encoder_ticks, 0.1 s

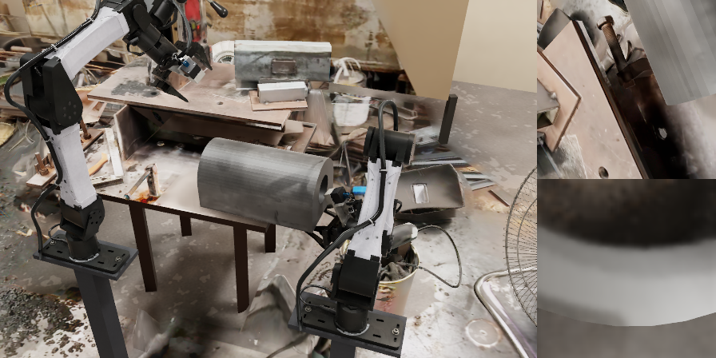R joints -2 136 32 73 -74 -35, 316 -158 -11, 26 95 -14, 96 -26 8, 83. L joints -14 90 105 -74 23 104, 336 162 313, 39 -50 -78, -70 40 -60, 92. Camera -707 -382 845, 77 27 -57, 33 -95 0
2028,3593,2407,2876,1206,1650,83,1894,3067,3246,1208,2315,3235,92

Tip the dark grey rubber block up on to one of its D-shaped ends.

2028,3591,2416,2877,1180,1639,82,1894,3067,3246,1208,2315,3235,92
